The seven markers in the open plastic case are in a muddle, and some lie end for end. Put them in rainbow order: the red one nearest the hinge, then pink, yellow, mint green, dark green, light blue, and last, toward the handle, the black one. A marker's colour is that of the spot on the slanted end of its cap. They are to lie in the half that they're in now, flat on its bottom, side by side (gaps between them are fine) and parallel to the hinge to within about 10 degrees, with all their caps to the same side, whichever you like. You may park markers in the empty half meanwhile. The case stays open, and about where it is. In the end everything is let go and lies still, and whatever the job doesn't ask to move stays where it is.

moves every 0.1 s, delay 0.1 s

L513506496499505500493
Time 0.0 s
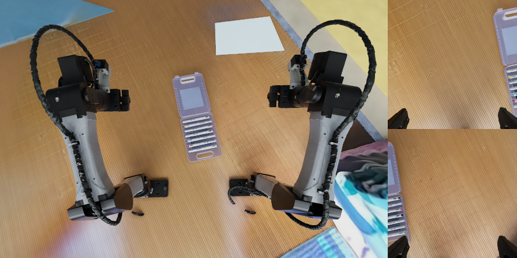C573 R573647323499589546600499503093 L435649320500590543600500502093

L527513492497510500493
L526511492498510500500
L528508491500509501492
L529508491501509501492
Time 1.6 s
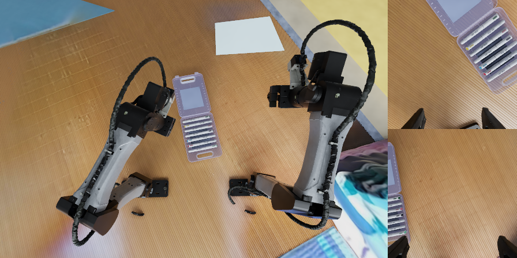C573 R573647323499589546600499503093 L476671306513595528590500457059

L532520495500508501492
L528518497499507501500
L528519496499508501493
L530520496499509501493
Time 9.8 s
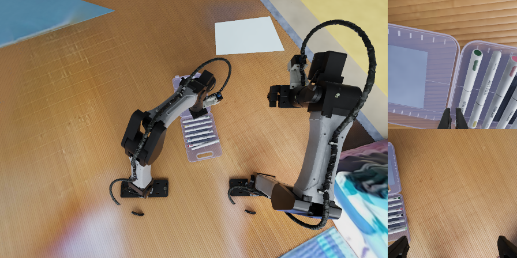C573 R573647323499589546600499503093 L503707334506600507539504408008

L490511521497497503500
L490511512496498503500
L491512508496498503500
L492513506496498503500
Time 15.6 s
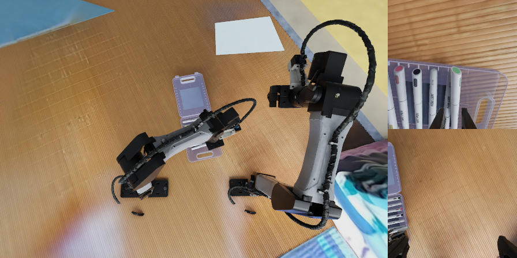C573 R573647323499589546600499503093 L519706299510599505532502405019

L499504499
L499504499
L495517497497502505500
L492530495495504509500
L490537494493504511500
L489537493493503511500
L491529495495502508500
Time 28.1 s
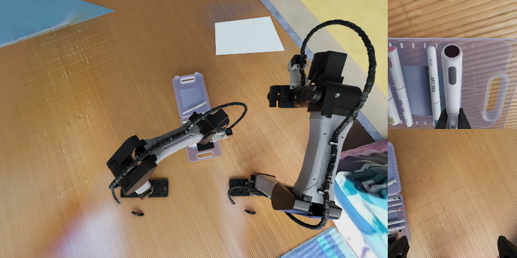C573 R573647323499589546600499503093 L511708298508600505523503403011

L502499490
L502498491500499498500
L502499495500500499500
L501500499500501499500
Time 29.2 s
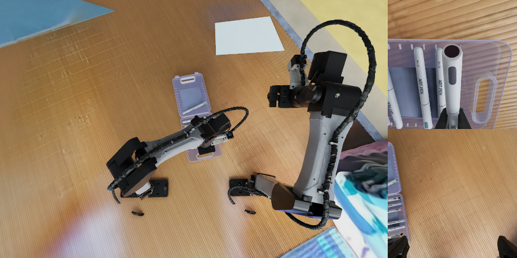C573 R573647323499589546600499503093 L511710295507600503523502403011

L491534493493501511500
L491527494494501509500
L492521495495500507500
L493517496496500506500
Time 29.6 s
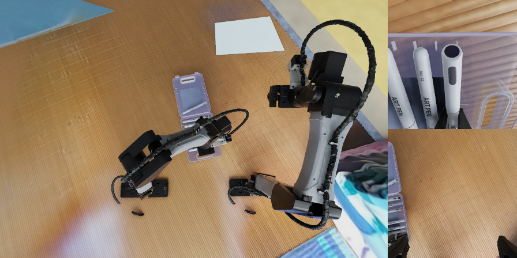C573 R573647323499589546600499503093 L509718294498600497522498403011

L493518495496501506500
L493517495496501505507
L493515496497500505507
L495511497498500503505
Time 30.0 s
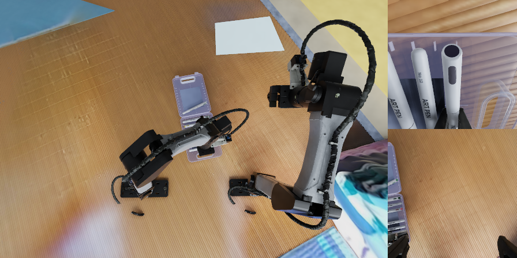C573 R573647323499589546600499503093 L509718293498600496522496403016

L496507499500500502500
L502486503505500495500
L507465507510500489500
L506459515511500488500
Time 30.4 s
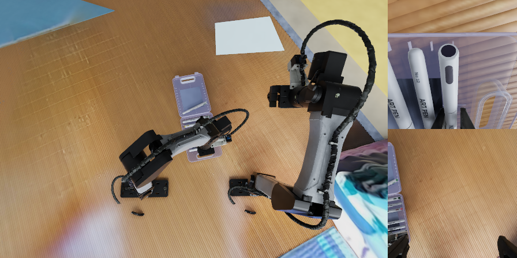C573 R573647323499589546600499503093 L510716293501600498522498402017

L504460521510501489500
L498483524506501496500
L495498524502501501500
L495504522501501503500
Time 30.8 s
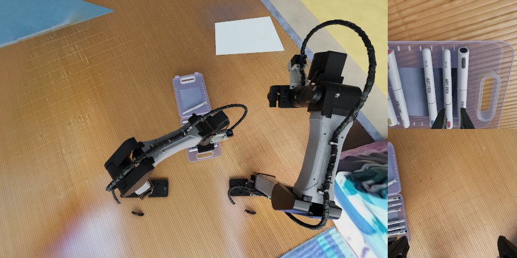C573 R573647323499589546600499503093 L510707299511599505522503402017

L497506518500502504500
L497505514500502504500
L496503513500501503500
L496502513500501503500
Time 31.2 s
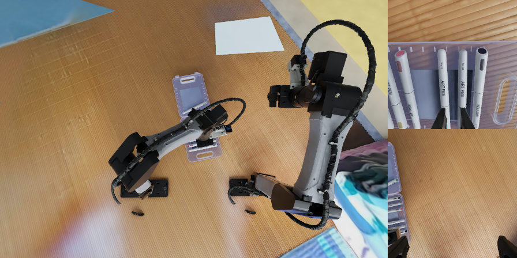C573 R573647323499589546600499503093 L510709303509600504520503402017

L495503513500501503500
L496503510500501503500
L497501506500499502500
L499498503501498501500
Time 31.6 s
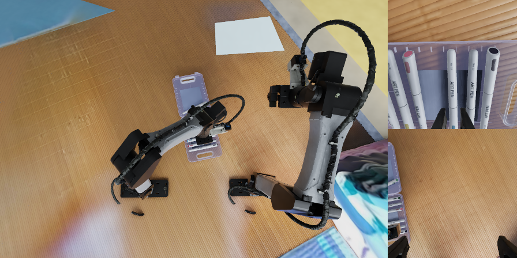C573 R573647323499589546600499503093 L509710305508600504520502402017

L499497503
L499497503
L499497503
L499497503
L499497503
L499497503
L500498503
hold
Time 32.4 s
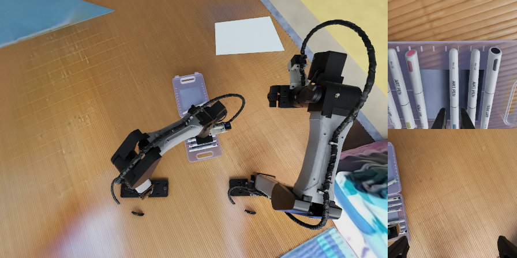C573 R573647323499589546600499503093 L510709305508600505521503402017

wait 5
L497511499497500503500
L494522499495499506500
L492529497493500508500
L491530495492500508500
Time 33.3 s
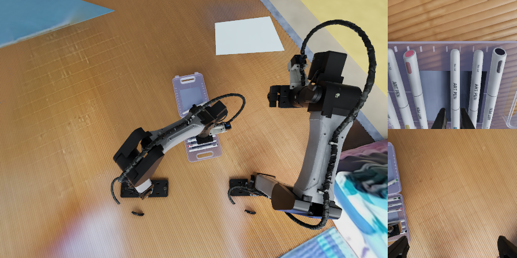C573 R573647323499589546600499503093 L509713305503600502522501402017

L493524495494500506500
L494520496495500505500
L495517497496500504500
L495517496496500504500
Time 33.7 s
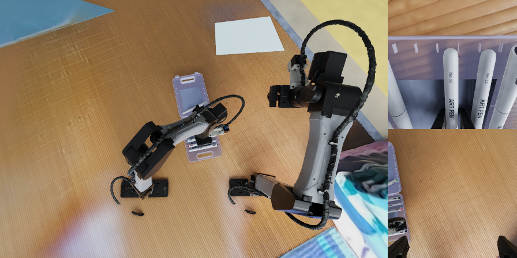C573 R573647323499589546600499503093 L507718304498600497522498402017

L495516496496500504491
L495515495497500503491
L496510495498500501500
L498505496499500499500
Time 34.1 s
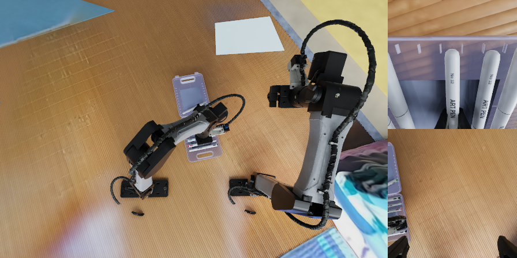C573 R573647323499589546600499503093 L507718305497600497522498402011

L502483500504500494500
L507462504509500488500
L505457513510503488500
L502461521510505489500
L494486530504507497500
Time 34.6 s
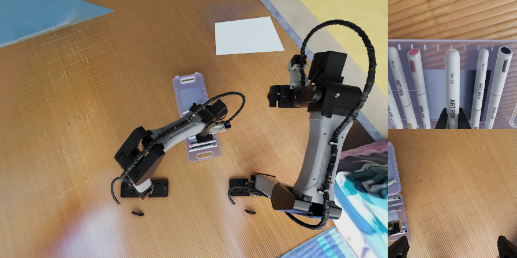C573 R573647323499589546600499503093 L509707309507600507522505403011

L489504535499509502500
L491509526498508503500
L490511526497509504500
L490506528498510503500
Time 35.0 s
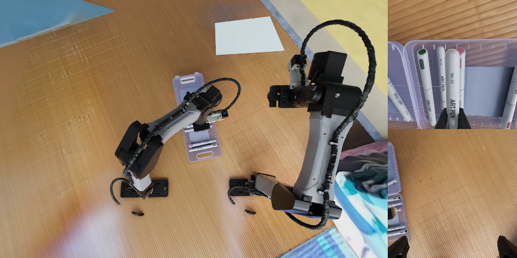C573 R573647323499589546600499503093 L505708319505600507518506402011

L492502533499510502500
L489503538499509502500
L488504536498509502500
L488505535497510503500
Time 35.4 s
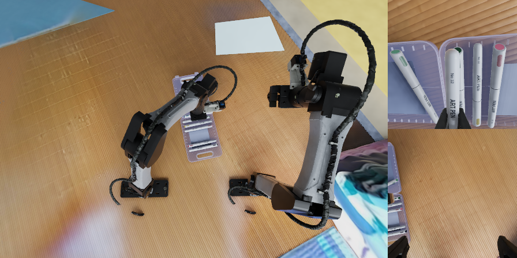C573 R573647323499589546600499503093 L503708333505600508513507401011

L488506535497510503500
L488505535497510503500
L488506530497510502500
L488506526496510502500
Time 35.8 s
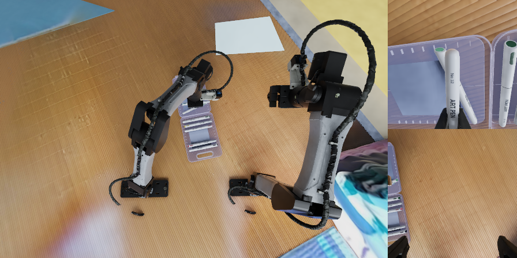C573 R573647323499589546600499503093 L500708348504600508507508401011

L489506521496509502500
L492506517496508502500
L494507511496507502500
L495508507495507502500
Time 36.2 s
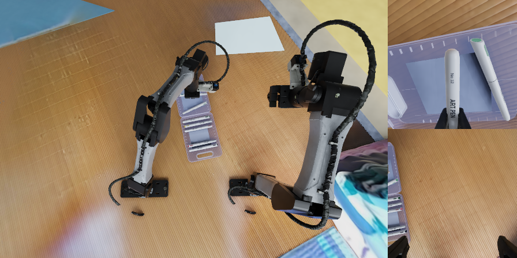C573 R573647323499589546600499503093 L497708356503600508502508400011

L495509505495507502500
L495510504495507502500
L494511503496506501500
L495510502496505501500
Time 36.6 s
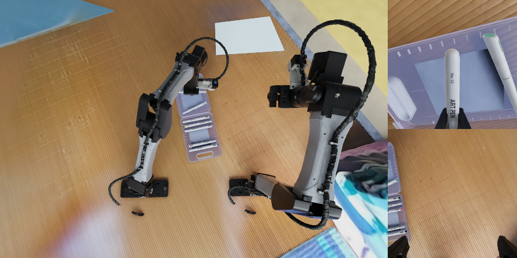C573 R573647323499589546600499503093 L496708359502600507497507400011

L498506499497503500500
L502502498498501500500
L502502496
L502502496
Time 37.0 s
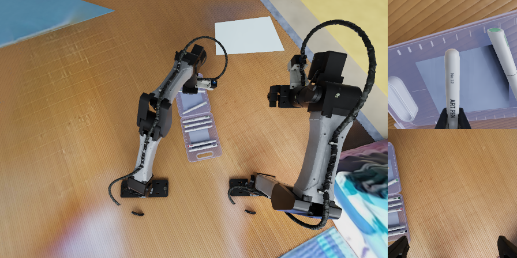C573 R573647323499589546600499503093 L496708360502600506496506400011

L502503497
L502503497
L502503497
L502504497
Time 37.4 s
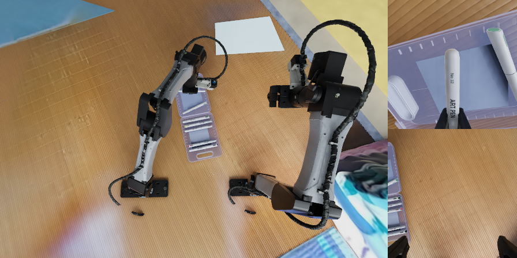C573 R573647323499589546600499503093 L496708360502600506496506400011

L502504496
L502504497
L502504497
L502504497
L502504497
L502504497
L501505497
L501504498
L501504498
L502517494495501501500
L502529490492501502500
L501535489491500503500
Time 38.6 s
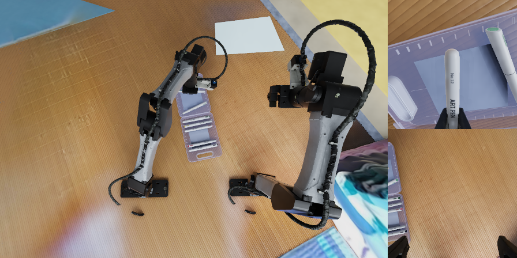C573 R573647323499589546600499503093 L495711360501600503496503400011

L500534489491500503500
L500527490493500502500
L500521491494500502500
L500518491494500501500
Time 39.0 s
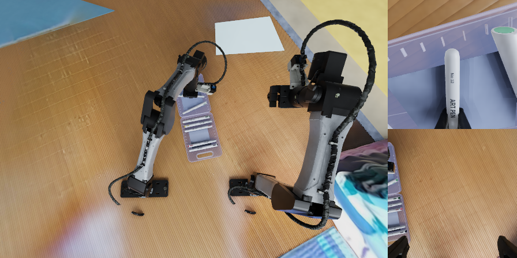C573 R573647323499589546600499503093 L495718358498600498496498400011

L500520490494500501500
L500519492494500501506
L499518493495500501506
L499513494496500500505
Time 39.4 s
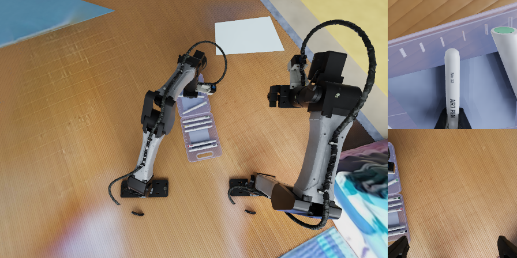C573 R573647323499589546600499503093 L495718358498600497496497400015

L500509497498500500500
L502488500503500497500
L504466504508500495500
L508462496509492494506
L512458488510484493506
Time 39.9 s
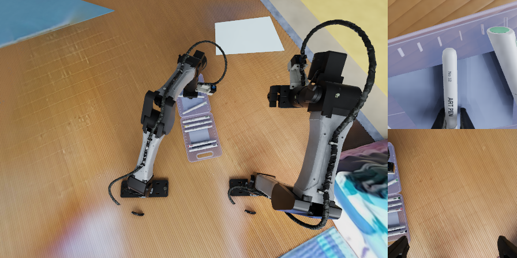C573 R573647323499589546600499503093 L495715358499600499498499400019

L514467478508479493500
L516479476506480494500
L515489478504481495500
L511493485503485495500
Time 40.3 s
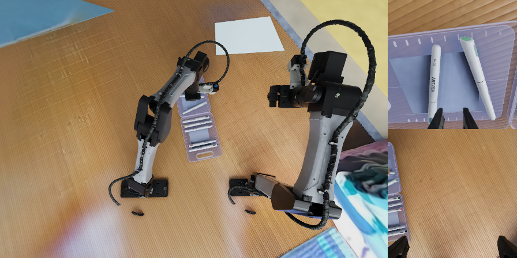C573 R573647323499589546600499503093 L498709349501600502515502401022

L508493489503485495500
L507491491503485495500
L507489492503486495500
L508489492503488496500
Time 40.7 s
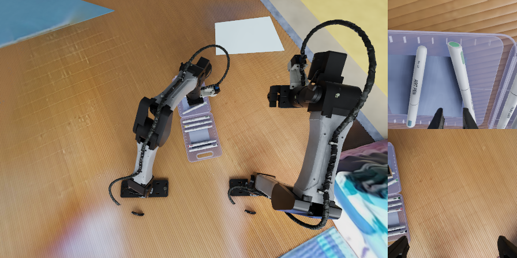C573 R573647323499589546600499503093 L499710346501600502529502404022

L508490491503489496500
L506491493503492496500
L503492496502489496500
L501494500502485496500
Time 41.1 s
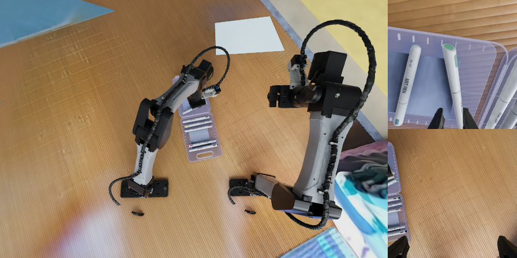C573 R573647323499589546600499503093 L501711343501600502537501407022

L501493500502487497500
L501493500502492497500
L501493499502496497500
L501493499502498497500
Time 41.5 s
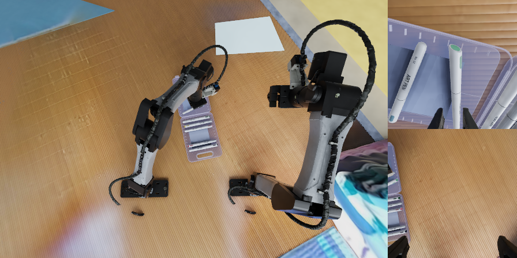C573 R573647323499589546600499503093 L501711344501600502546501411022

L502493499502498498500
L502493498502499498500
L502493499502499498500
L501493499502499498500
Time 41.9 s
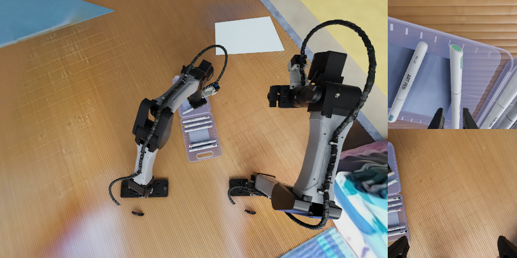C573 R573647323499589546600499503093 L501711344501600502547501412022

L501493499
L501493499502500498500
L501493499
L501493499
L501493499
L499506497499500500500
L498519495496501501500
L498526494494501502500
L498531494493501503500
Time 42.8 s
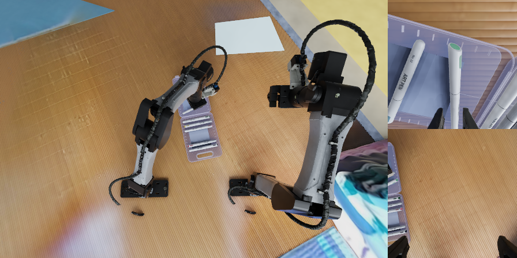C573 R573647323499589546600499503093 L501712343501600501547501412022

L498535493492501504500
L497534492492501504500
L497527493493500503500
L497523494494500503500
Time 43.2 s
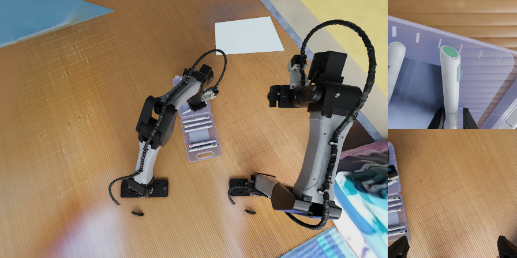C573 R573647323499589546600499503093 L500718342499600497547498412022

L498522494495500502486
L498521495495500502486
L500516495496500501493
L500511496497500500500
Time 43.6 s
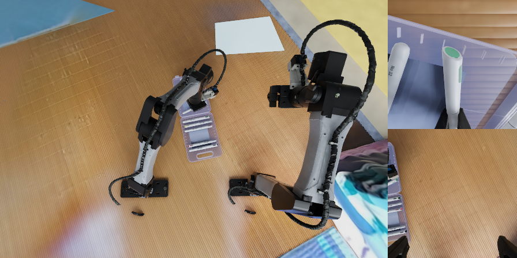C573 R573647323499589546600499503093 L500718342498600498547499412011

L502489500502500497500
L504468504507500495500
L509463492509505494500
L513462481510509493500
L513475467507511495500
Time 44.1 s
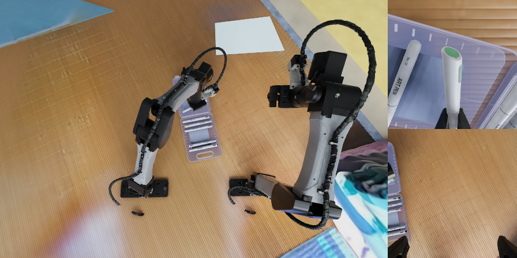C573 R573647323499589546600499503093 L501710341502600504546502411011

L515489460504512497500
L513499462502511498500
L511500463502510498500
L510498468503509497500
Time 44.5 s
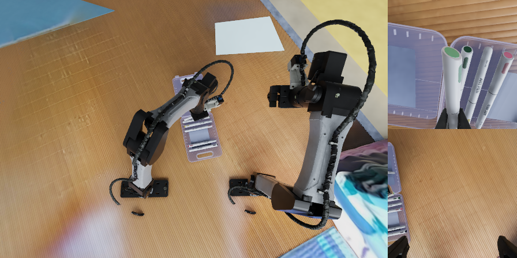C573 R573647323499589546600499503093 L504708326503600504535502406011

L510495472504508496500
L510495478504506496500
L508496487503504497500
L507499490502504497500
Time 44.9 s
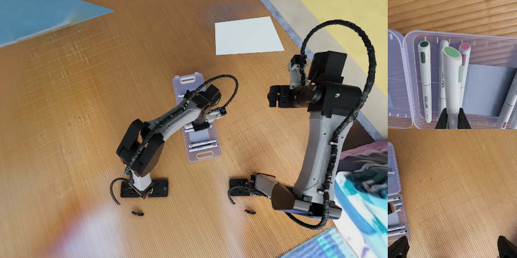C573 R573647323499589546600499503093 L506707317505600505528504404011

L505500491501504498500
L504501488501505498500
L505499489501505498500
L505498490501505498500
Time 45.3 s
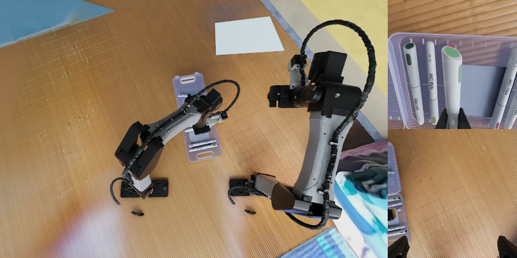C573 R573647323499589546600499503093 L506709314505600505525504403011

L505498491501505498500
L504499493501504499500
L502501496500502499500
L501502499500500500500
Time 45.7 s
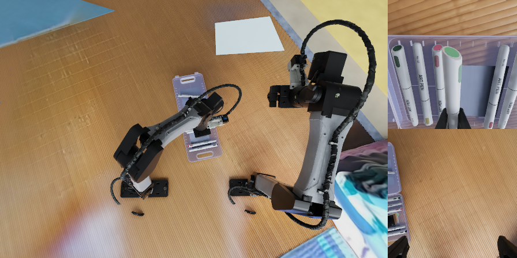C573 R573647323499589546600499503093 L507709312506600505522503403011

hold
hold
hold
hold
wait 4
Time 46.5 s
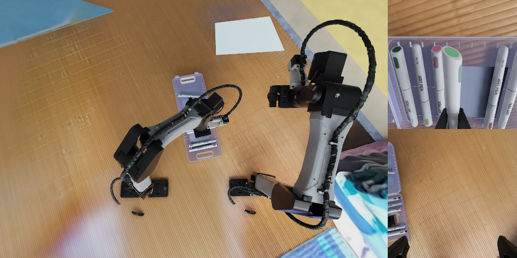C573 R573647323499589546600499503093 L507709312506600505522504403011

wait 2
L498511498497500503500
L496522496494501505500
L494530495492501507500
L494533494491501508500
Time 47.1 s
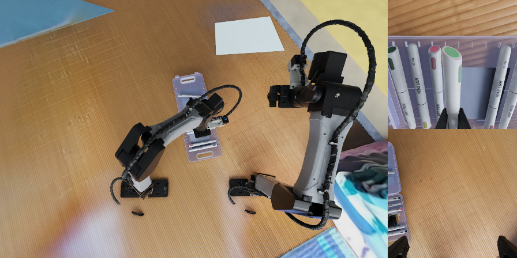C573 R573647323499589546600499503093 L507713311502600502522501403011

L494527494493501507500
L495521494494501505500
L496515496496500504500
L495516496495500504500
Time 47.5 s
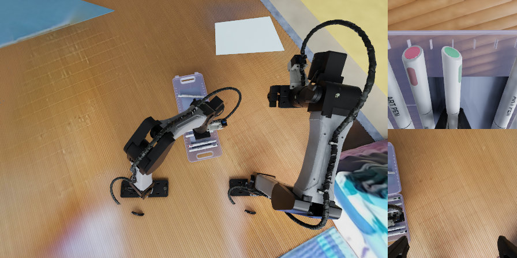C573 R573647323499589546600499503093 L505718310498600497522498403011

L496515496496500504506
L496514496496500503506
L497509497497501502505
L498505500499500501500
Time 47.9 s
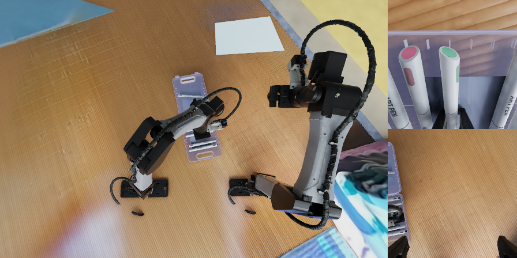C573 R573647323499589546600499503093 L506718310498600496522497403016

L503484504505501496500
L507462508510501491500
L503463518510501492500
L499470527508501494500
L494487533504501498500
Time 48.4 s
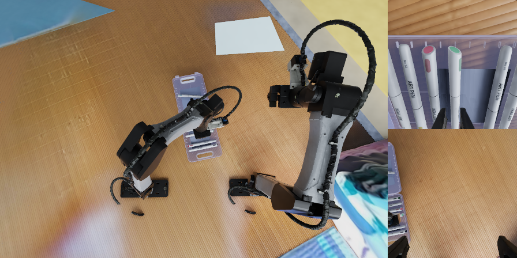C573 R573647323499589546600499503093 L507710313506600504522503402016

L490496534
L491500530499502502500
L494501522499503503500
L495501517499503503500
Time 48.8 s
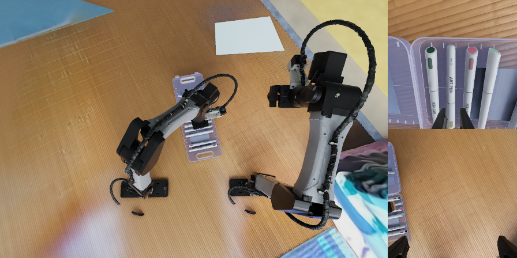C573 R573647323499589546600499503093 L505709323507600507524505403016

L495502514498503503500
L494503513498502503500
L494503513498502503500
L494502511498502502500
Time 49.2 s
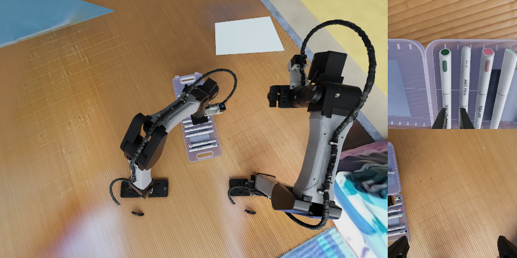C573 R573647323499589546600499503093 L504710326506600505522504403016

L495501510
L497499507500500501500
L499497503500499500500
L500497502
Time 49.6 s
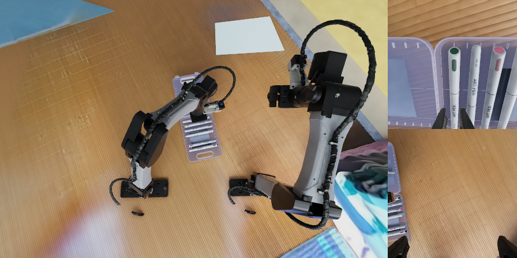C573 R573647323499589546600499503093 L504710328505600505522504403016

L499497502
L499497501
L499497501
L499497501
L499497501
L499497501
L500497502
L500497502
L500498503
hold
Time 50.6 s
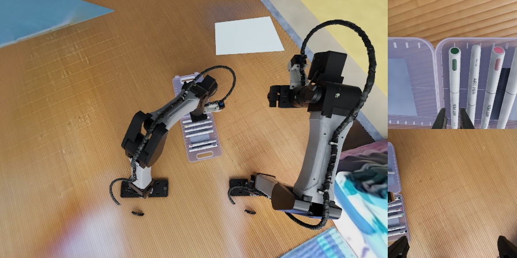C573 R573647323499589546600499503093 L504709328505600505522504403016

hold
L500499502
L500499502
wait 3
L497509501498500502500
L494519500496502504500
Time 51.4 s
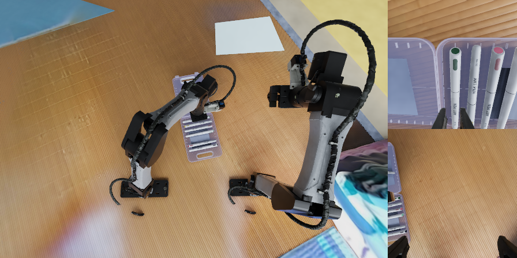C573 R573647323499589546600499503093 L504709328506600506522504403016

L493527498494502505500
L493531495492502506500
L495527495493502505500
L496523495494502505500
